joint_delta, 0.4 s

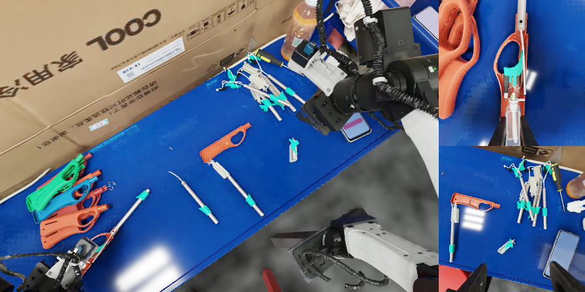R joints -20 73 73 -69 -15 -35, 268 -282 205, 40 12 -91, 31 -95 1, 66. L joints 27 83 44 -44 17 93, 241 297 37, 23 -22 -95, -90 -41 -13, 15. Camera 145 0 742, 25 -15 -96, -51 -86 1

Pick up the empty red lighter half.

R565565465554450328501 L501509501513499502496
